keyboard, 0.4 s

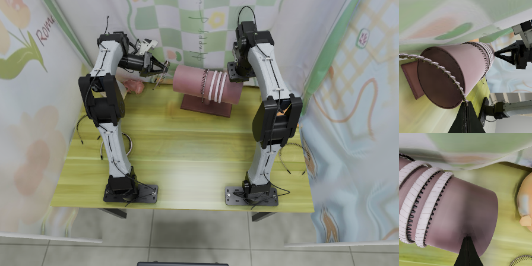R 159 676 585, -3 97 26, 99 0 14, 0. L -127 669 629, 92 38 8, 38 -85 -36, 3. Camera 885, 1 89 46, 100 -2 0

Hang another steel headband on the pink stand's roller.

L> d21 f10 s4 i1 e1 l1 x3
